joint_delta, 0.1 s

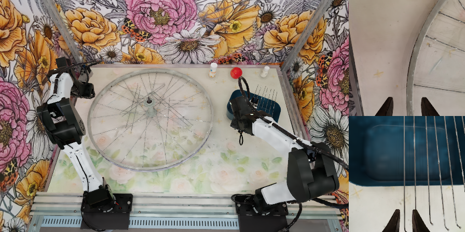R joints 18 86 52 -34 24 39, 328 -269 94, 45 -28 -85, -45 -89 6, 17. L joints 21 126 109 -55 12 27, 476 454 98, 34 -8 -94, -14 -99 4, 36. Camera -124 29 928, 51 1 -86, 2 -100 -1

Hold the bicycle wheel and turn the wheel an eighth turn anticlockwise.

R493488486539487480501 L490566583443512549501
